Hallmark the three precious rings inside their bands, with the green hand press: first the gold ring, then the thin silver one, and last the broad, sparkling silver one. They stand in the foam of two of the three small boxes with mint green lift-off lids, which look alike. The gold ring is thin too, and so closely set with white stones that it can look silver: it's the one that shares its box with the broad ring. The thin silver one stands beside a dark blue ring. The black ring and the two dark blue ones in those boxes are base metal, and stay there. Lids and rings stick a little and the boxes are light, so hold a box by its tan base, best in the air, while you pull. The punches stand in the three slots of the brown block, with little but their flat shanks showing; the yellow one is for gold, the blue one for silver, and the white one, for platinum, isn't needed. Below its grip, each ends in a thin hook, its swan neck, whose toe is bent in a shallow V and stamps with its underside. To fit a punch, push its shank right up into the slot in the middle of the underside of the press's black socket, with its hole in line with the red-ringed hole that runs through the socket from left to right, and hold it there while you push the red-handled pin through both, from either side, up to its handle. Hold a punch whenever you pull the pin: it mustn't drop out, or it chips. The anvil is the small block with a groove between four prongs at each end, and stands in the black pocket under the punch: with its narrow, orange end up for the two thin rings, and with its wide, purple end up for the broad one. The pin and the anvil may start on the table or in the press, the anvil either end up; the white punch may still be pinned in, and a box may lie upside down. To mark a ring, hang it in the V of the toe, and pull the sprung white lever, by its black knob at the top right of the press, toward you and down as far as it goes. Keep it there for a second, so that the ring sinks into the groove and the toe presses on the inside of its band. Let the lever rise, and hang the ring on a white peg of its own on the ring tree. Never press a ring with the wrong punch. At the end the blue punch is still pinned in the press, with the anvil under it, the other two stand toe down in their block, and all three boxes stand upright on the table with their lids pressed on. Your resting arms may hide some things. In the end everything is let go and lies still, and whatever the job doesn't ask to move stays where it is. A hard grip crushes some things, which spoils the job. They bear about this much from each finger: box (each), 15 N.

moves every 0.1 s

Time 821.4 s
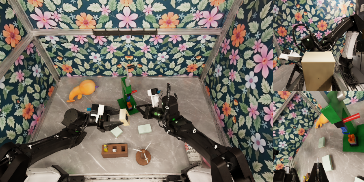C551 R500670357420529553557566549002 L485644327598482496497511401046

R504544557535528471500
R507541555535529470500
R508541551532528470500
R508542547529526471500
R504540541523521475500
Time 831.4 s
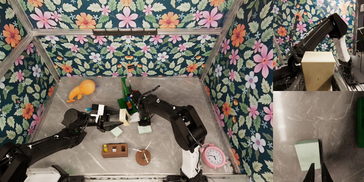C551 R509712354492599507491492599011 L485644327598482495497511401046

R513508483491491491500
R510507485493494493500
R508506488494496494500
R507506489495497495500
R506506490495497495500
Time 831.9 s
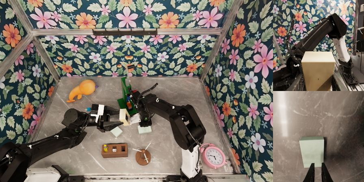C551 R511712352496600504486496599011 L485644327598482495497511401046

R505506491495498496500
R504504493497498497500
R502502496
hold
hold
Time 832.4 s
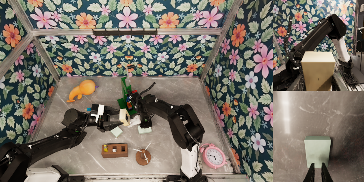C551 R512713350499600500484500599011 L485644327598482495497511401046

hold
hold
R501500499500501500540
R501500499500501500540
R501500499500501500540
R501500499500500500520
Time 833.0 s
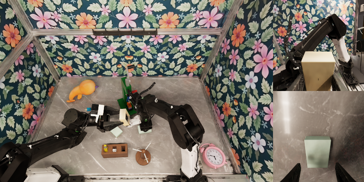C551 R512713350499600500484500599064 L485644327598482495497511401046

R501500499500500500511
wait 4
R499498501
R499498501
hold
R500508501
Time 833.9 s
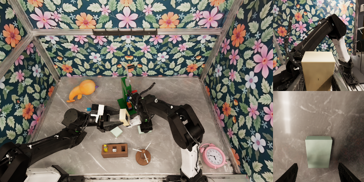C551 R512714350500600500484500599070 L485644327598482495497511401046

R500518502
R500525501
R500528502
R499523503
R499518503
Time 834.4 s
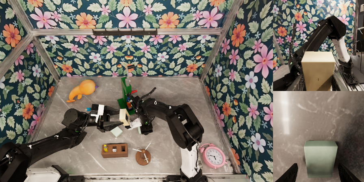C551 R512719349499600501484499599070 L485644327598482495497511401046

R499512503
R500509502
R501510500
R501510500
R501509499
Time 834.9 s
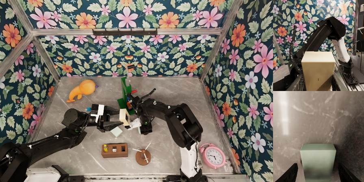C551 R512721350499600501484499599070 L485644327598482495497511401046

R501506499
R501502500
hold
hold
R500500500500500500495
R500500500500500500495
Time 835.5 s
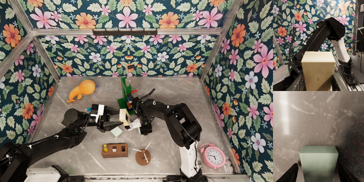C551 R512722350499600501484499599067 L485644327598482495497511401046

R500500500500500500495
R500500500500500500495
R500500500500500500495
R500500500500500500495
R500500500500500500495
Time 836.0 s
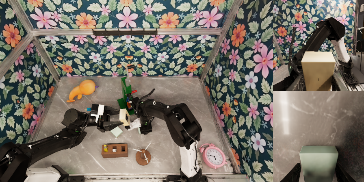C551 R512722350499600501484499599059 L485644327598482495497511401046

R501500500499500500495
R500500500500500500495
R500500499500500500495
R499499499500500500495
hold
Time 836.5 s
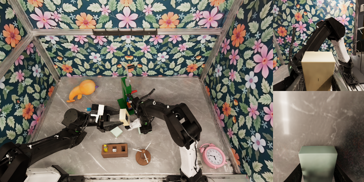C551 R512722350499600501484499599052 L485644327598482495497511401046

hold
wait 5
R500486498499499501495
R499473496498499503508
R497454485494499513500
R492436477492498525500
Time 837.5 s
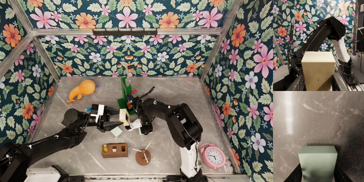C551 R513718347496600496484504599052 L485644327598482495497511401046

R492418478491500536500
R493412478490501542500
R493414479489500543500
R488415481489498543500
R482411482492496543500
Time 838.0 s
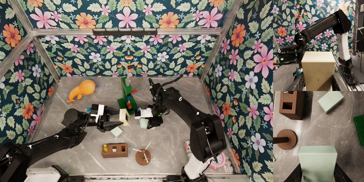C551 R514689343453587488488507599052 L485644327598482495497511401046

R480408480494495543500
R479407475497494542500
R479406471498493542500
R478409469500492540500
R478411468501492538500
